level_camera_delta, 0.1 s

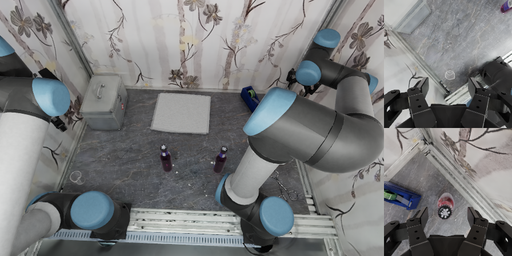R 499 679 664, 13 98 12, 71 -1 -71, 61. L -438 569 394, 0 100 0, 75 0 -66, 61. Camera 935, 2 83 55, 100 -2 0

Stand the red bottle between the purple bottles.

R495513500500500500501 L500500500500500500499
